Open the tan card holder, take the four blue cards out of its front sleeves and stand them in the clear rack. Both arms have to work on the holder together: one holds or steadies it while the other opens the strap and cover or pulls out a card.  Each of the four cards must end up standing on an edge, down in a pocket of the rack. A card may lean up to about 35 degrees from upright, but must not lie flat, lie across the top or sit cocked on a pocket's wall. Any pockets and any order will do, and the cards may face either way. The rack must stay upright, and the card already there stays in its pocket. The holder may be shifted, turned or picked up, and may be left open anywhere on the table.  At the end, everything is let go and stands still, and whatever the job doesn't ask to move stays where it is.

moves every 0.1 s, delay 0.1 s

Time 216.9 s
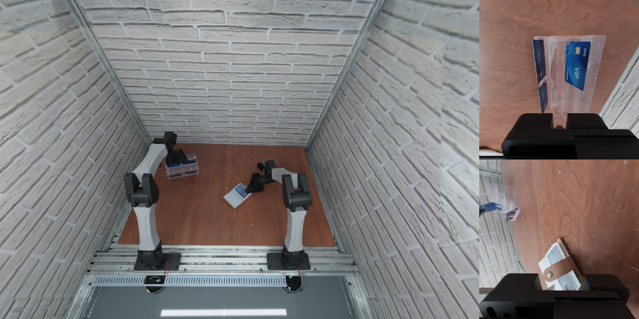C551 R514723367422562506562578496019 L425700407504595530475472593000

R502504499 L496511506
R502504498 L496510505
R502504499 L497506502
R502504499 L498500501
R502504498 L498497501
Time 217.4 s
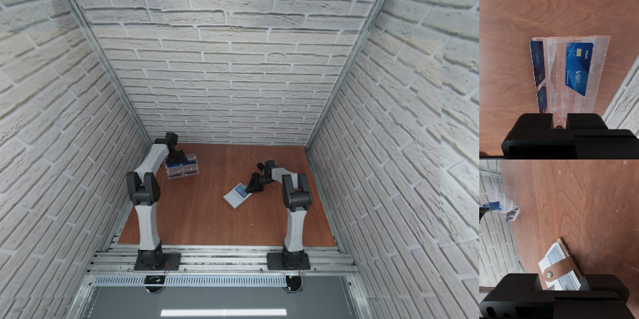C551 R514723367422562506562578496019 L425704408503596528475474593000

R502504499 L499497501
R502504499
R502504499
R502504499
R502504499
R502504499
R502504499
R503498498501500498500 L500505500499500499500
R504491498503500498500 L500510501
R507489498503501498500 L500515501497500499500
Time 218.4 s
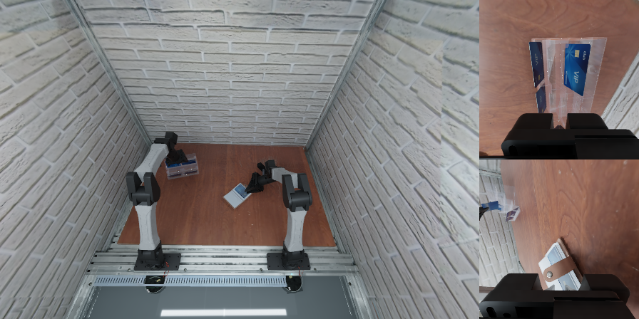C551 R514723367422562506562578496019 L424703408503596528474473593000

R510487498503502498500 L500520502496500500500
R518486500502505498500 L501522502496500499500
R523486502502507499500 L501519501496500499500
R523485504502507499500 L501512501
R522486507502506500500 L501510502
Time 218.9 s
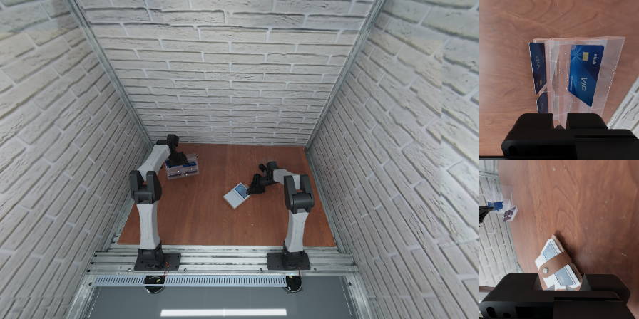C551 R518723365424564508563577492019 L424710408503597523474478594000

R519488509503505500500 L501511502498500499500
R514490509502504500500 L501511502
R510493508502503500500 L501512502
R506494507501502502500 L501510501498500499500
R502493506501501503500 L501507501
